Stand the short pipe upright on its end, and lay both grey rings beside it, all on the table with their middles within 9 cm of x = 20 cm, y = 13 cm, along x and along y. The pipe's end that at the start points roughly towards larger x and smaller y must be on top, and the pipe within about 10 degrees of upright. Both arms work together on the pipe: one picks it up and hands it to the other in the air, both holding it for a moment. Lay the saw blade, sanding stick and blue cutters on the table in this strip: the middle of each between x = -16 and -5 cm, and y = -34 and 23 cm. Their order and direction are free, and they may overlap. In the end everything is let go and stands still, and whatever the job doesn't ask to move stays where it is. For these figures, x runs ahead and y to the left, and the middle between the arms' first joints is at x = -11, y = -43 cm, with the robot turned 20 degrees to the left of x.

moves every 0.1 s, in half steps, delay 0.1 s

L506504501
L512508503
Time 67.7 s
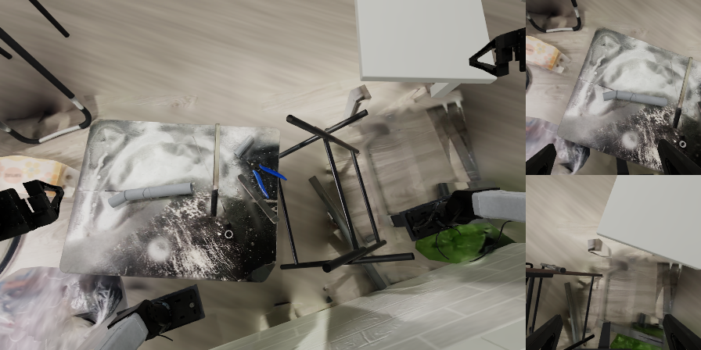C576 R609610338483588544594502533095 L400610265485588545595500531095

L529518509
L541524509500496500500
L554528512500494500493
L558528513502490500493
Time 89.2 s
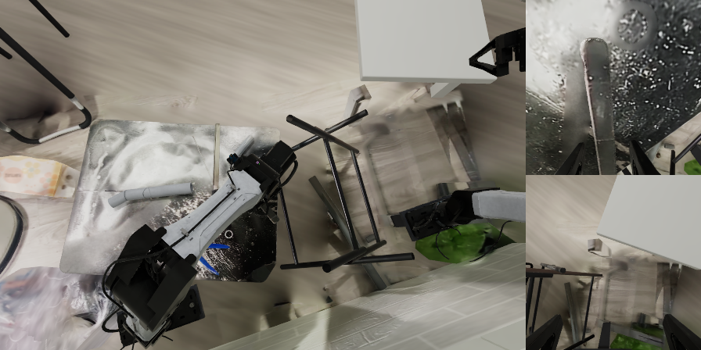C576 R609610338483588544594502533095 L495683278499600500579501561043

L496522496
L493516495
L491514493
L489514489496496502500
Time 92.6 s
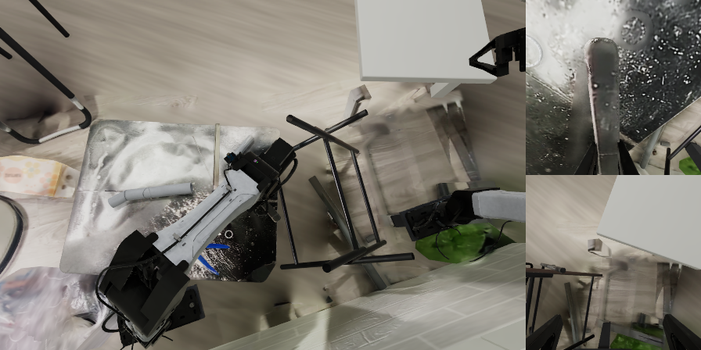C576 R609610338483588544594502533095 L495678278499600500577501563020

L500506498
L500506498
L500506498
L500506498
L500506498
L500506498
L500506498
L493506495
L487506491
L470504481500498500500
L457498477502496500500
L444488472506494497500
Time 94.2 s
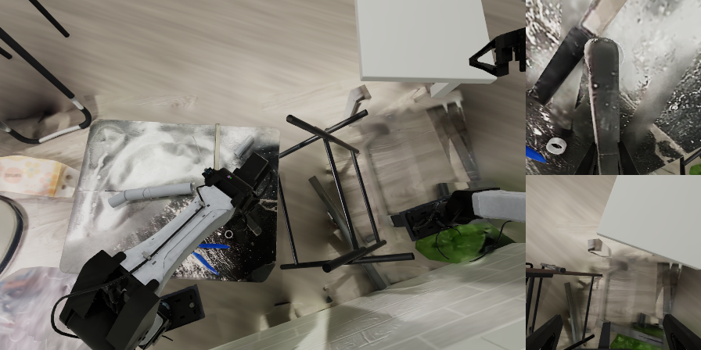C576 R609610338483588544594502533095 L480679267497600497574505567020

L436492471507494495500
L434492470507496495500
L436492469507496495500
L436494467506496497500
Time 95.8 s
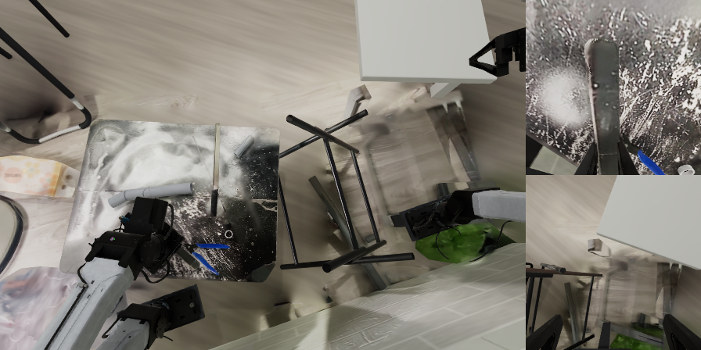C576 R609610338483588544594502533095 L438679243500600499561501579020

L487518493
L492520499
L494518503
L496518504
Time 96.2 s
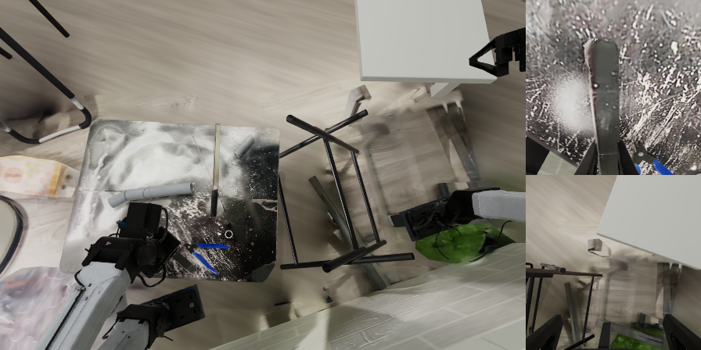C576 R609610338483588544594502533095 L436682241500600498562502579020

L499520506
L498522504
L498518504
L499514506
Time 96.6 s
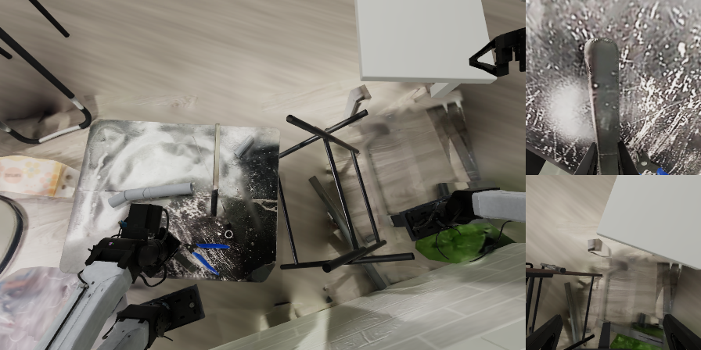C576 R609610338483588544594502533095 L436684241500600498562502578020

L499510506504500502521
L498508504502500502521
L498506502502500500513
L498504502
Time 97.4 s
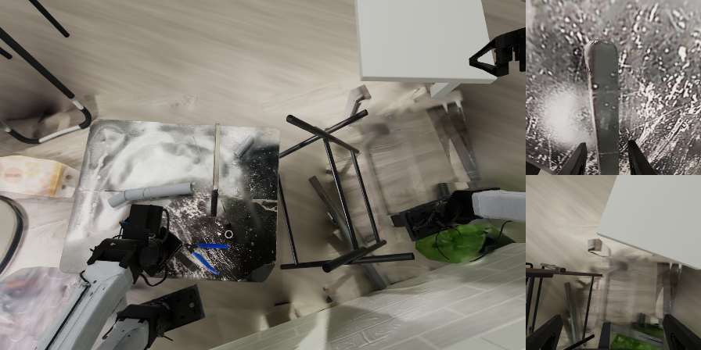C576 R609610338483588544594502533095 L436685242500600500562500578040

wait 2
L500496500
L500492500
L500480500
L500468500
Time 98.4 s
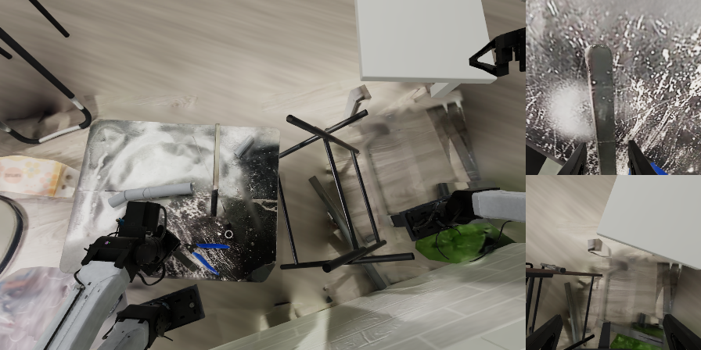C576 R609610338483588544594502533095 L436680244500600501564500577040

L533476555498528500500
L538484564498534500500
L541488574500536500500
L542488580502538500500
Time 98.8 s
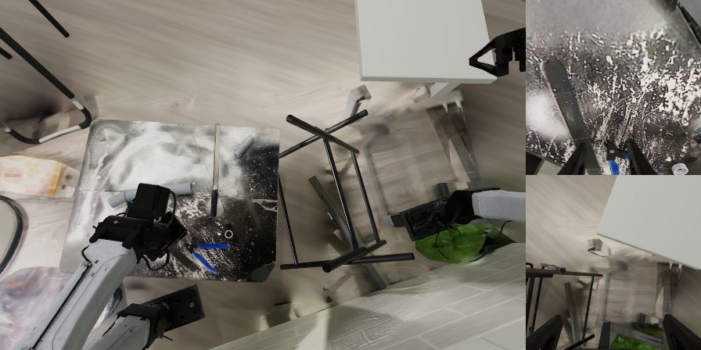C576 R609610338483588544594502533095 L440678252500600498573501568040

L542488584504538500500
L542486584504540500500
L542486584506540499500
L542488582504540500500
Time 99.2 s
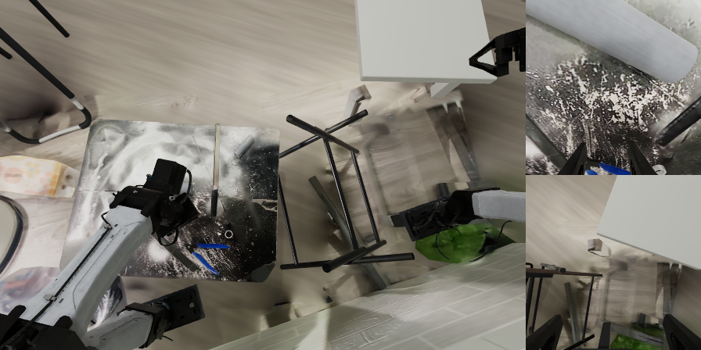C576 R609610338483588544594502533095 L446678264499600498585501553040

L543488577502540500500
L543490575500540500500
L543490573500540500500
L541490572498542502500
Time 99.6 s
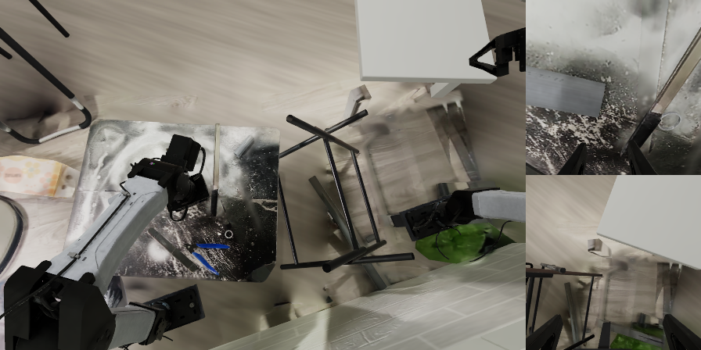C576 R609610338483588544594502533095 L453677278500600500593500536040

L529490545498530502500
L527492537498528502500
L524492531496526502500
L527492539498526502500
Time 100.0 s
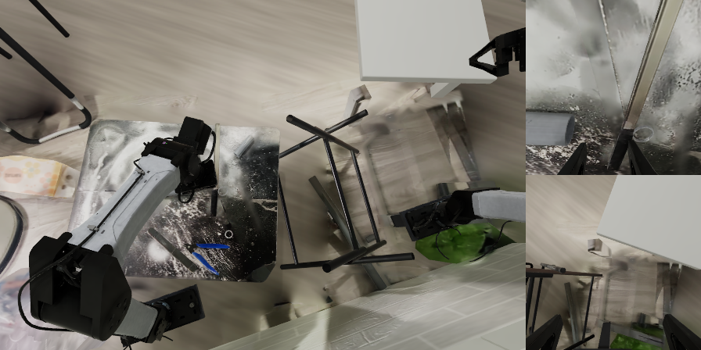C576 R609610338483588544594502533095 L457677287500600500598500522040

L522494530498520502500
L516494520498518502500
L516494516496516502500
L516494520498514502500
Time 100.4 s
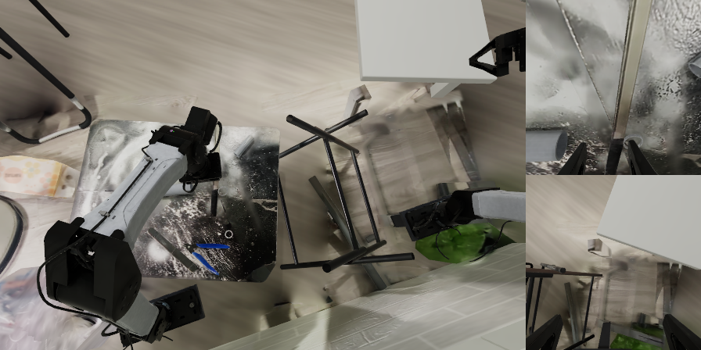C576 R609610338483588544594502533095 L460677292500600500599500513040

L516494520498514502500
L516494516498512502500
L514494512498510502500
L513496511498510502500
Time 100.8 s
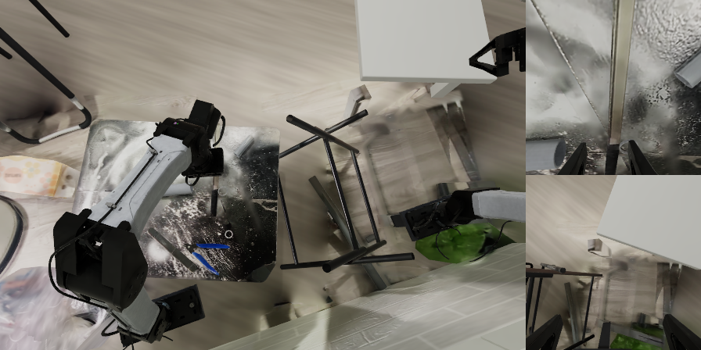C576 R609610338483588544594502533095 L461676295500600500600500507040

L514496512498510502500
L514496512500510500500
L511496511500508500500
L509496505
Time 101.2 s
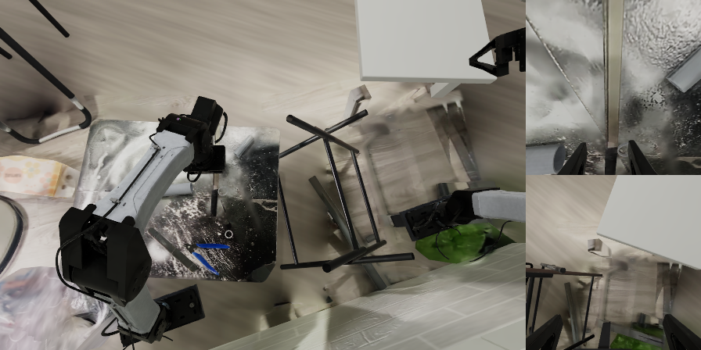C576 R609610338483588544594502533095 L462676297500600500600500504040

L508496503
L508496503
L508496503
L508498503
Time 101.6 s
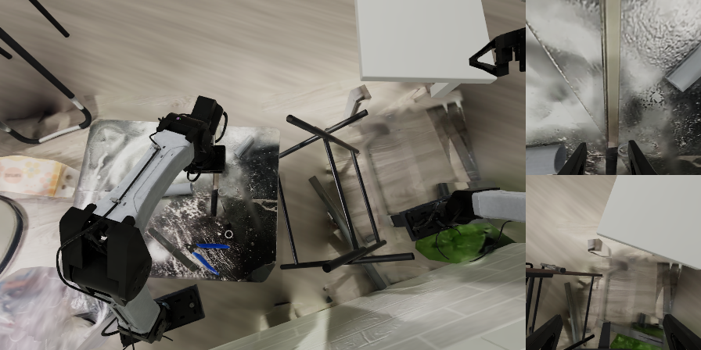C576 R609610338483588544594502533095 L462676297500600500600500502040

L506498501
hold
hold
hold
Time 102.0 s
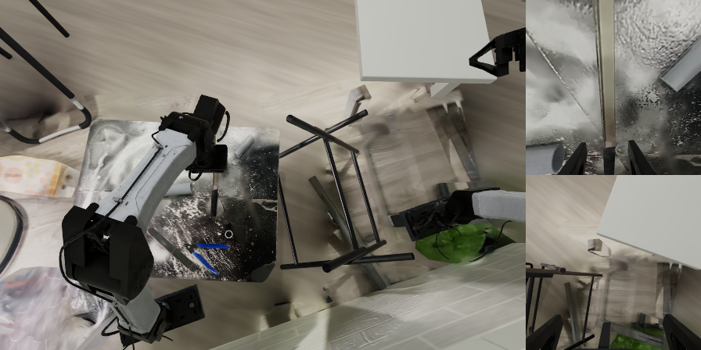C576 R609610338483588544594502533095 L463676297500600499600500501040

hold
L500510500
L500520500
L502536500500502500500
L504552498
L501556494
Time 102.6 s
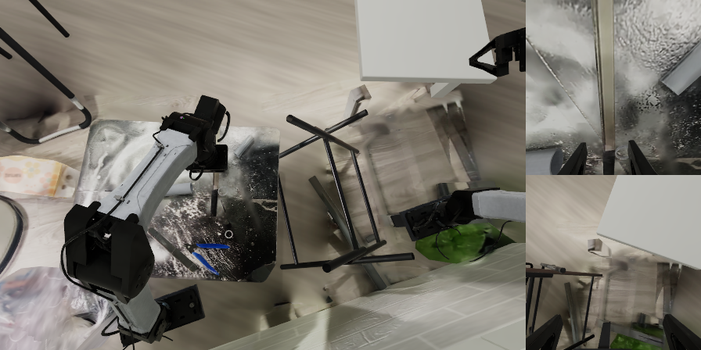C576 R609610338483588544594502533095 L463678298500600499600500501040

L502550496
L502534500
L502524504
L502516500
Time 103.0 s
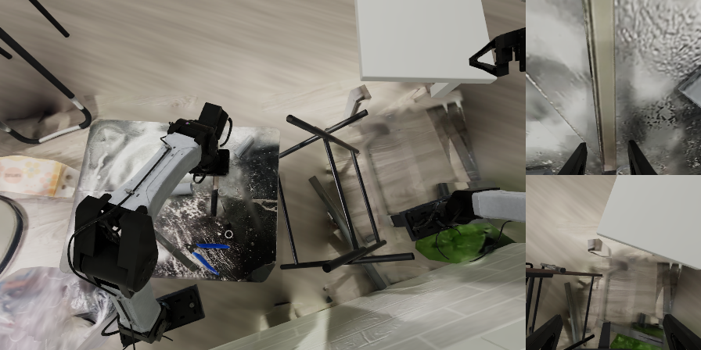C576 R609610338483588544594502533095 L463684297500600498600500501040

L500514498
L499514494
L499512494
L499512492500502502492
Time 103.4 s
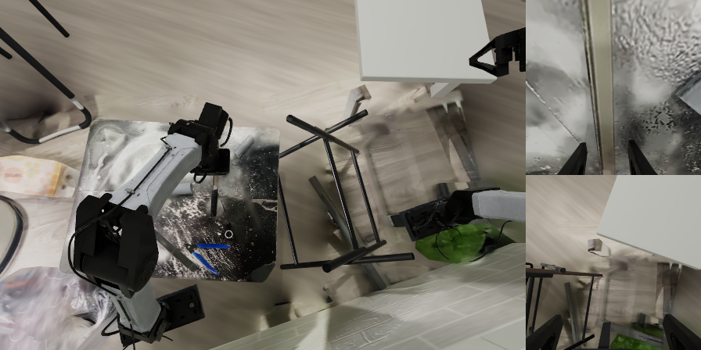C576 R609610338483588544594502533095 L464684298500600500600500501040

L499512492500502502492
L499510494500502502484
L498502500500500500484
L500502500500500500484
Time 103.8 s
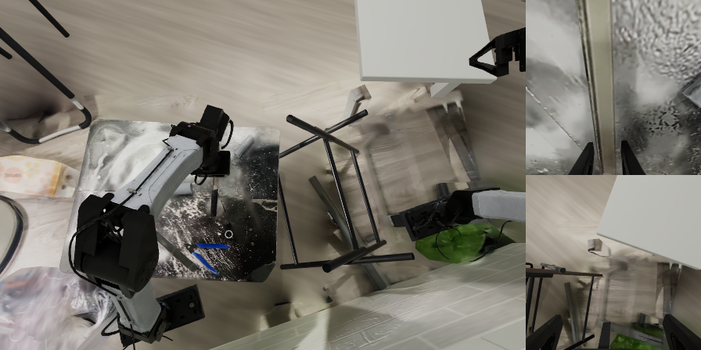C576 R609610338483588544594502533095 L464686297499600500600501500019

L500502500500500498488
L500502500500500498489
L500502500500500498489
L500502500500500500493
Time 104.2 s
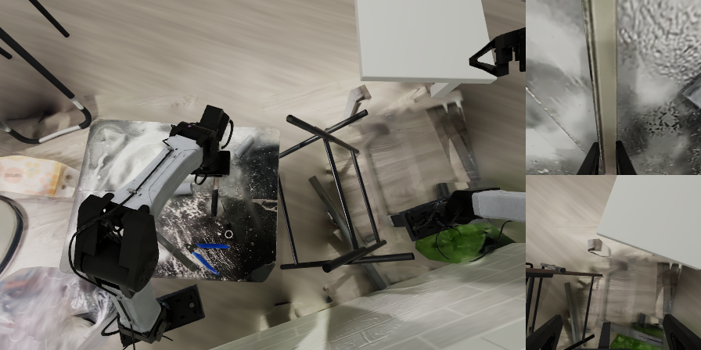C576 R609610338483588544594502533095 L464686297499600500600501500017

L500502498500500500493
L500496498500500500493
L498490498
L498476498
L500462500
L500452500
L500442500
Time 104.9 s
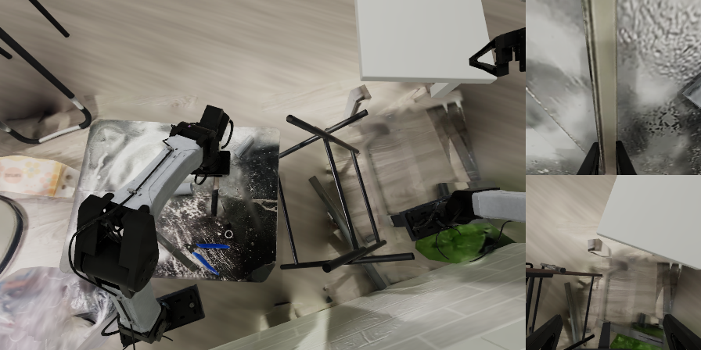C576 R609610338483588544594502533095 L463686297499600499600501499017

L500444502
L503448506
L503454508
L503454510506500497490
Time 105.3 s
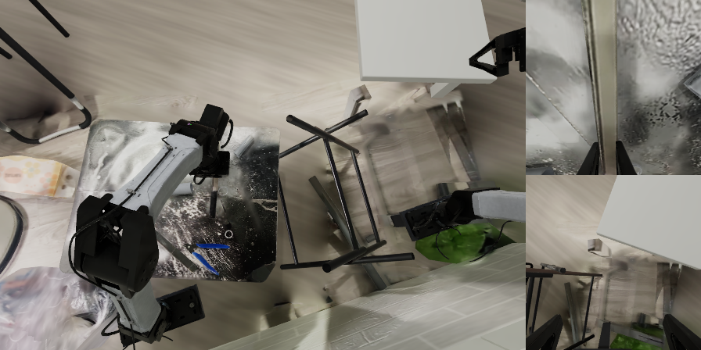C576 R609610338483588544594502533095 L463684295498600496600502499017

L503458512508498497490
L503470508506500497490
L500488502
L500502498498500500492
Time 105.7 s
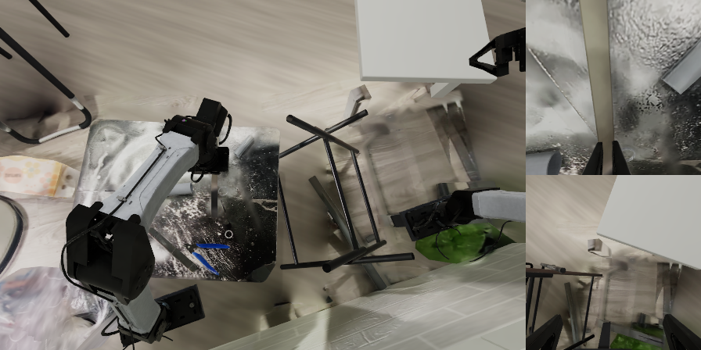C576 R609610338483588544594502533095 L464678297499600500600501499007

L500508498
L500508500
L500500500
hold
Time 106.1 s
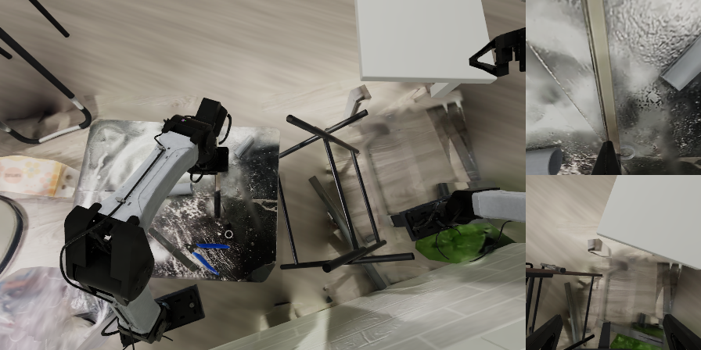C576 R609610338483588544594502533095 L464677297499600500600501499000

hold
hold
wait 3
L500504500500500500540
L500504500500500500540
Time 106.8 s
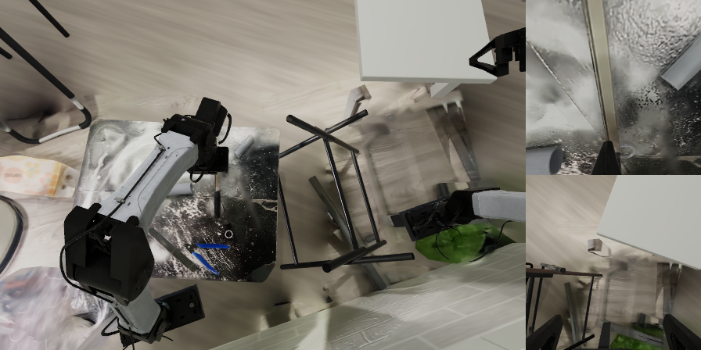C576 R609610338483588544594502533095 L464677297499600499600501499008

L500504500500500500524
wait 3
L502510496500494500500
L501518492500486500500
L501528490500486500500
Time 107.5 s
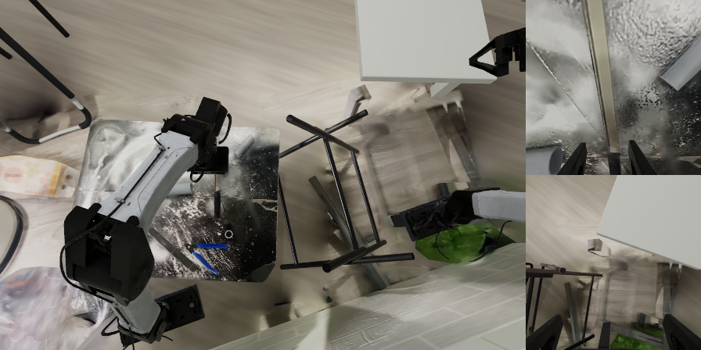C576 R609610338483588544594502533095 L464677297500600500600500500040

L501534490498486500500
L501532494500488500500
L504528498500492500500
L501530494500494500500
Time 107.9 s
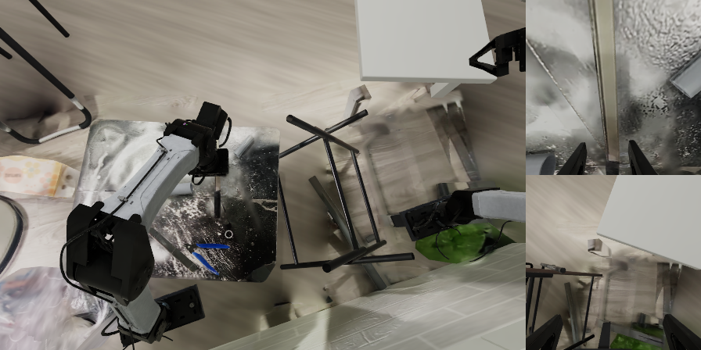C576 R609610338483588544594502533095 L464681296500600500600500505040

L501532494
L501534492
L501528494
L501528494
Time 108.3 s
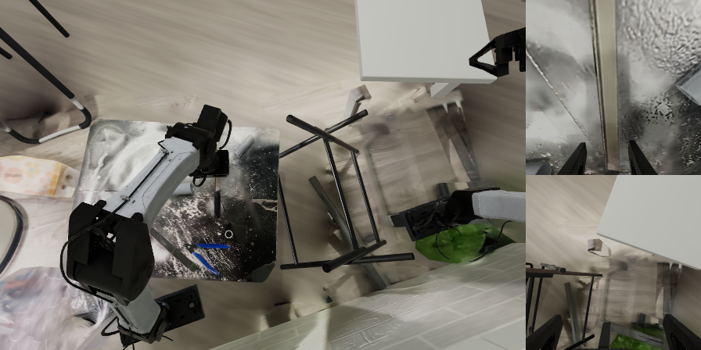C576 R609610338483588544594502533095 L464683296500600501600500506040

L501530492
L501528490494496503500
L501524488494496503500
L501520490494498503500
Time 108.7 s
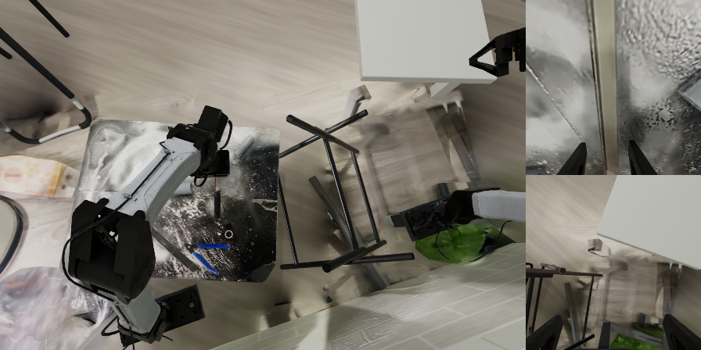C576 R609610338483588544594502533095 L464684296500600502600500506040

L499516490
L499516490
L499516490
L499514492
L499510492
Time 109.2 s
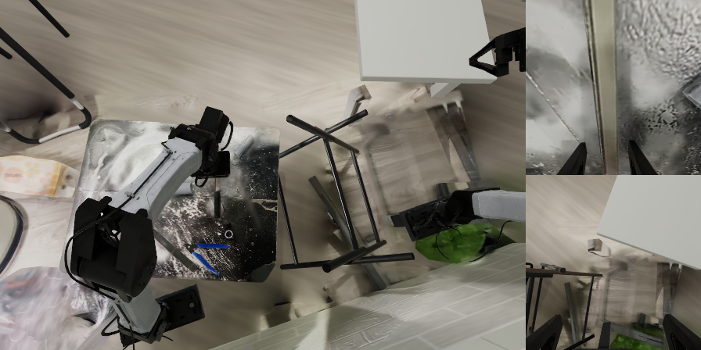C576 R609610338483588544594502533095 L464685296500600500600500506040

L500506496
L500506496
L500506496
L500506496
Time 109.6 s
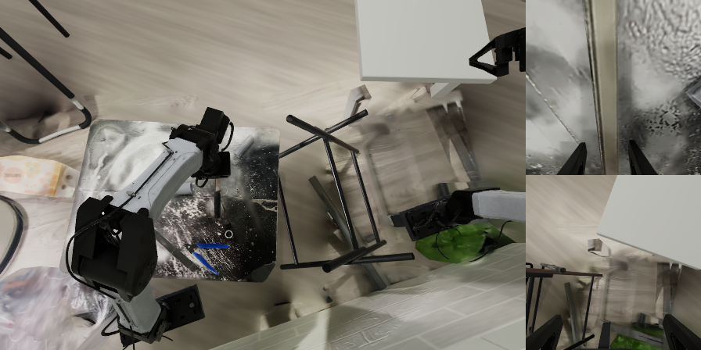C576 R609610338483588544594502533095 L464686296499600500600501507040

L500506496
L500504496
L500504496
L500506496
L500504496
L498504496
L498504496498500500492
L498504496498500500492
L500504496498500500484
L498504496498500500484
L498504496498500500484
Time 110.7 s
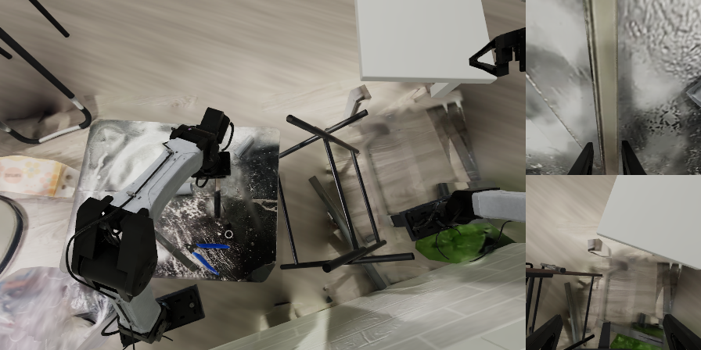C576 R609610338483588544594502533095 L464686296499600500600501507024

L500500496498500500487
L500500498500500500489
L500500496498500500489
L500500496498500500493
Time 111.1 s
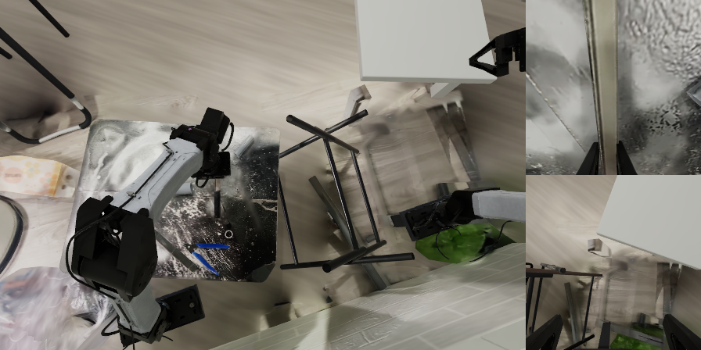C576 R609610338483588544594502533095 L464686296499600500600501507018

L500500498500500500493
L500494496498500500493
L500490496
L500474496
L500460498
L500448498
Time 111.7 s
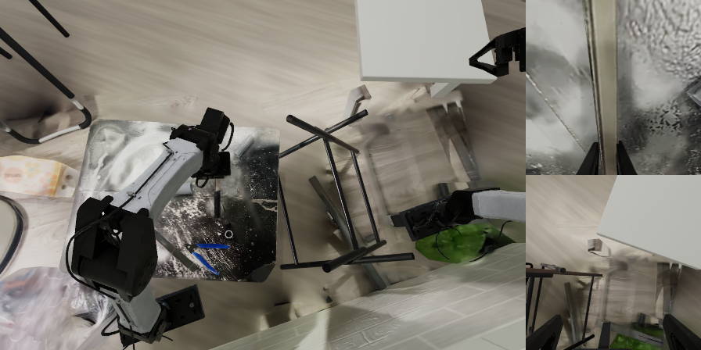C576 R609610338483588544594502533095 L464686295499600500600501507018

L500438500
L501444506
L504448514508500497490
L504454516510500497490
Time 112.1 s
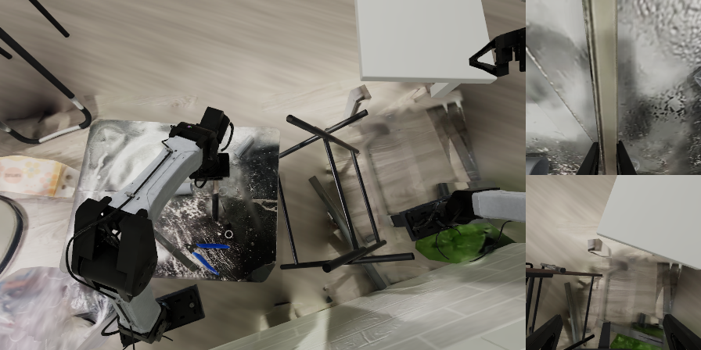C576 R609610338483588544594502533095 L463684293498600495600503507018

L506454519512500497490
L507454521512500497490
L507454521512500497490
L507456521512500497490
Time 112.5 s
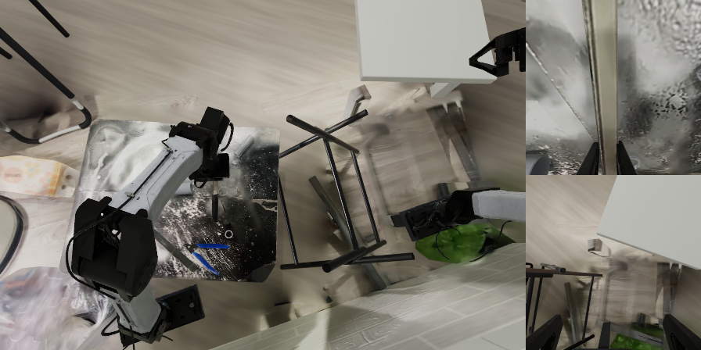C576 R609610338483588544594502533095 L463683293497600494600503507018

L504462518512500497490
L503472510508500497490
L501484506
L500496502
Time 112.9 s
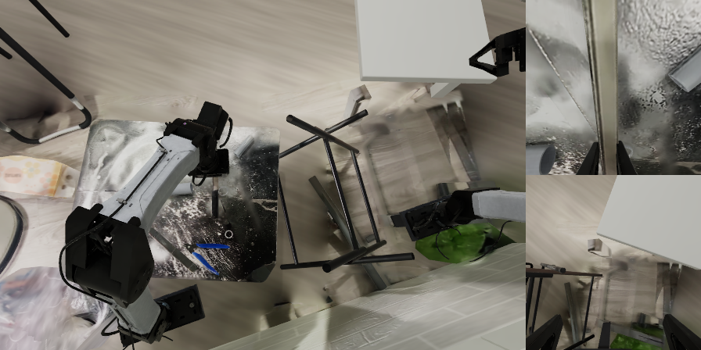C576 R609610338483588544594502533095 L464678295499600499600501507018

hold
L500504500
L500504500
L500504500
L500504500
L500504500
L500504500
L500504500
L500504500
L494500497500496500490
L487498493
L474490483500488500490
L460482472500482500490
L441468465500474500490
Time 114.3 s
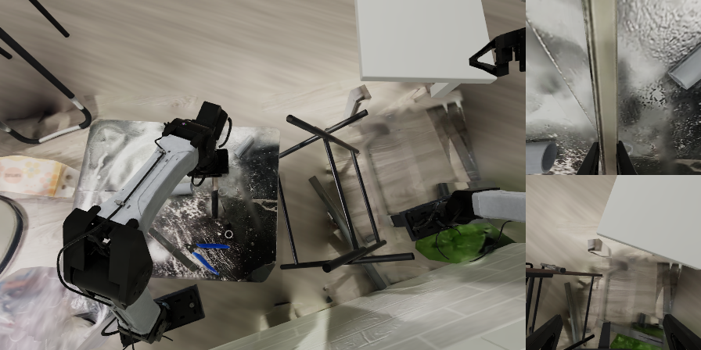C576 R609610338483588544594502533095 L463678294499600499600501509018

L433460464502470500490
L430462456502468500490
L429468448500468500490
L431478442498466500490
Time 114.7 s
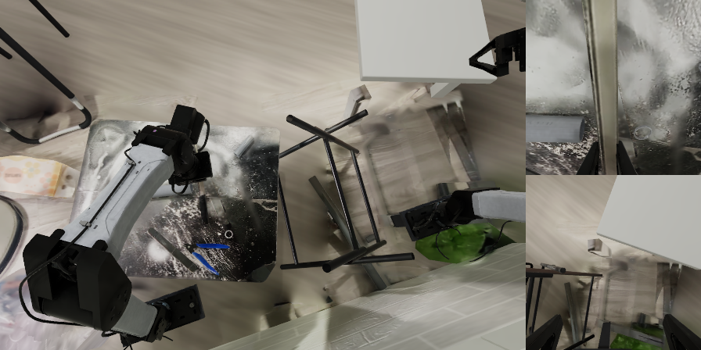C576 R609610338483588544594502533095 L453672289500600501597500523018

L431484442496466500490
L432488438496464500490
L434492437498464500490
L438494433498464500490
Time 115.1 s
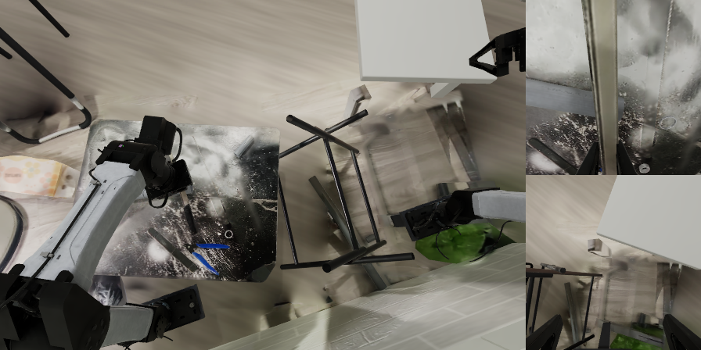C576 R609610338483588544594502533095 L442669281500600500592500539018

L440496433498464502490
L442500434498464502490
L442504432498464500490
L443508430498464500490
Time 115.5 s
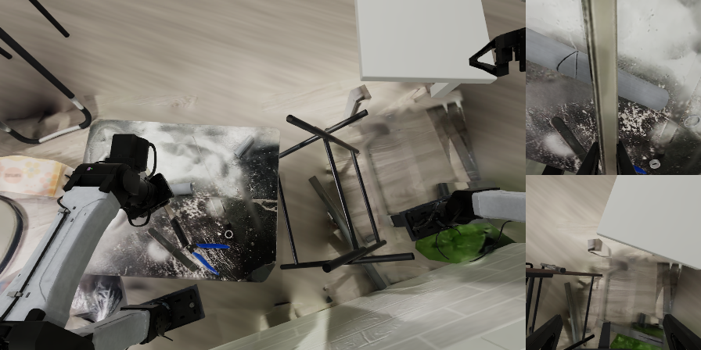C576 R609610338483588544594502533095 L433667271500600500583500556018

L445510430500464500490
L450514431500466500490
L452518433500466500490
L454524433500466502490
